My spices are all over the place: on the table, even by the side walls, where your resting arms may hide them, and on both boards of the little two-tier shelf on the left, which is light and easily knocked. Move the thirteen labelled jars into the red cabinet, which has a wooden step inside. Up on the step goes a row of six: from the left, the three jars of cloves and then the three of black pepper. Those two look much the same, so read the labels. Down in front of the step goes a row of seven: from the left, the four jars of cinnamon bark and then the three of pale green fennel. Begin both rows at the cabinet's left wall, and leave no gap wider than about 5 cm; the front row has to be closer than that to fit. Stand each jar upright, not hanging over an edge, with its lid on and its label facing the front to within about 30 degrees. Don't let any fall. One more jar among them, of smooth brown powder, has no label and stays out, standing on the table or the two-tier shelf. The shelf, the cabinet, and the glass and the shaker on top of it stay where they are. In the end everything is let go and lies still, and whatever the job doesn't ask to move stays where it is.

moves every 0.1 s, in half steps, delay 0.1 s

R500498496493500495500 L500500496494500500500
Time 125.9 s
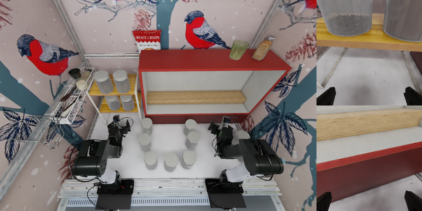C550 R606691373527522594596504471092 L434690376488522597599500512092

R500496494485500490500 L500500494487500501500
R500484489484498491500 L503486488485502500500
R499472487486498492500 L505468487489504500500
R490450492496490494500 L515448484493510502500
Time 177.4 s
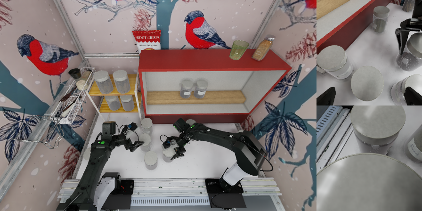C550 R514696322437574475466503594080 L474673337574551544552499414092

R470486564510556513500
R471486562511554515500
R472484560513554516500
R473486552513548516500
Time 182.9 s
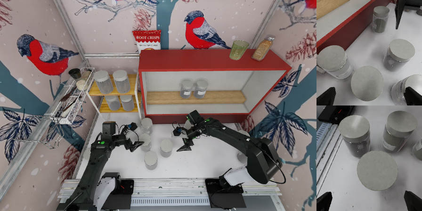C550 R523683331427564477471502596091 L474673337574551544552499414092

R483478483485450516500
R481478482483452515500
R480482481483452517500
R478484479481452514500
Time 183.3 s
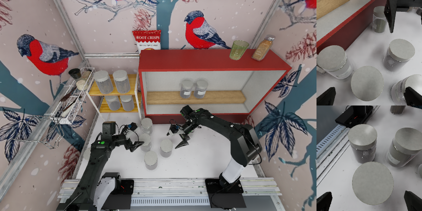C550 R518682334430558459450501586091 L474673337574551544552499414092

R485492479483460510500
R491498475484470507500
R500500474486478503500
R502498479487484501500
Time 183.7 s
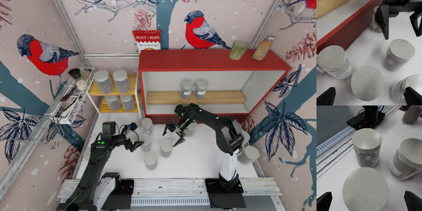C550 R514684334435554446436499577091 L474673337574551544552499414092

R498498484489486500500
R497500486489488500500
R497502486488488497500
R499500487488490497500
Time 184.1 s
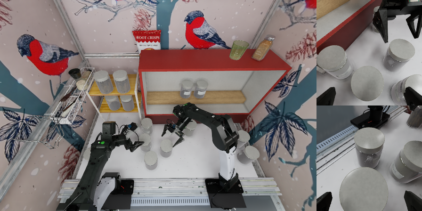C550 R513686335437553443432497573091 L474673337574551544552499414092

R504496484486492497500
R507492481487496495500
R507490481487498495500
R507490483487498495500
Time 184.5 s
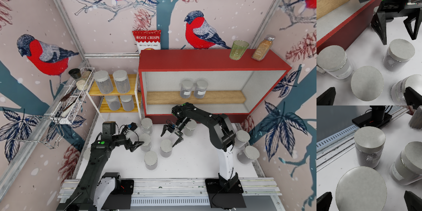C550 R513687335438553441429496571091 L474673337574551544552499414092

R507490483487498495500
R506490485487498495500
R505494487489500496500
R503496488491500496500
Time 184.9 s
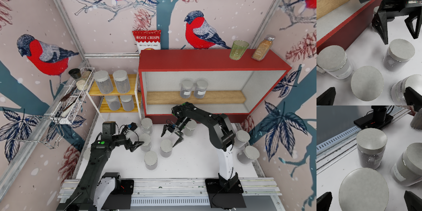C550 R513686334440552439429499570091 L474673337574551544552499414092

R501498492494500498500
hold
hold
hold
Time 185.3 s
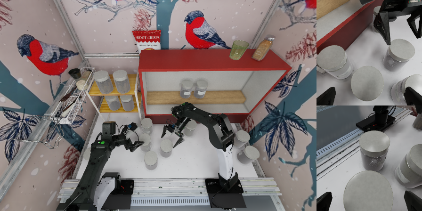C550 R513685333440551438429502570091 L474673337574551544552499414092

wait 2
R497528501
R494554500503502499500
R493564497
R493560497503502499500
R491544501
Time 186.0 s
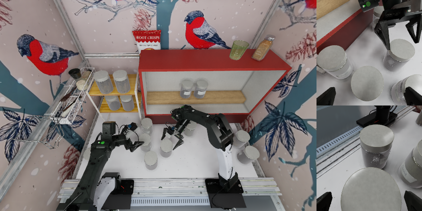C550 R513692331441550437428503570091 L474673337574551544552499414092

R492536503
R493532502
R493534502
R494534500
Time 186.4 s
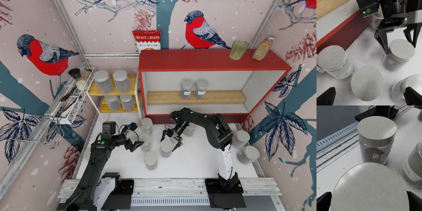C550 R512697331440551438429502570091 L474673337574551544552499414092

R494534500
R494532498
R493532497
R493532497
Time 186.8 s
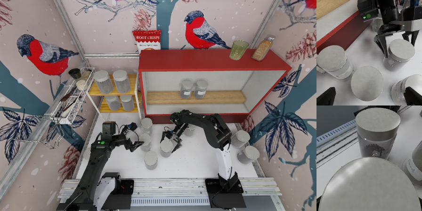C550 R512701330441551438429502570091 L474673337574551544552499414092

R492532499
R495532496498502499500
R498530495
R498518499
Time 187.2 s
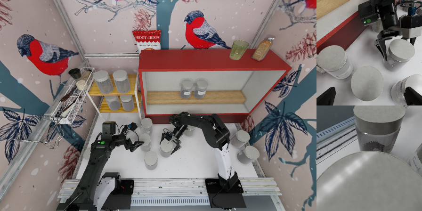C550 R511704330441551438429502570091 L474673337574551544552499414092

R493504506503500503500
R493498508
R493498508
R495498507504500501494
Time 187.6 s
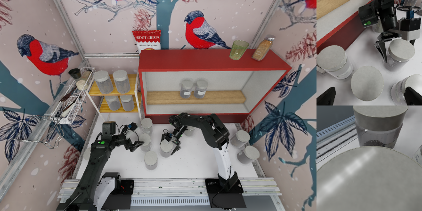C550 R511706329441551438429503570091 L474673337574551544552499414092

R496500505502500501494
R496500505502500501488
R496500505502500501488
R497500503502500501488
